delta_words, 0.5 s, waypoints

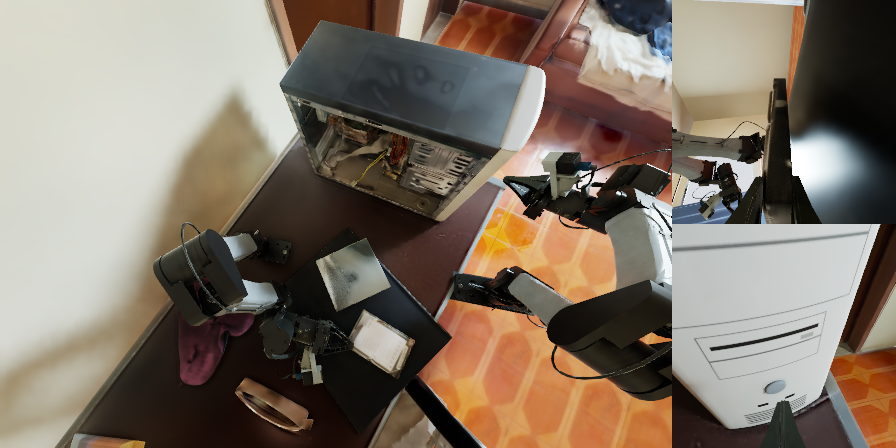R 352 531 259, -69 30 66, 70 1 72, 0. L -41 647 -117, 93 21 -29, -20 98 8, 21. Camera 713, -11 95 30, 99 11 0

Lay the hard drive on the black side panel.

R tipaway 0 L left 2 down 15 near 1 tipaway 1 tipleft 2 close 21
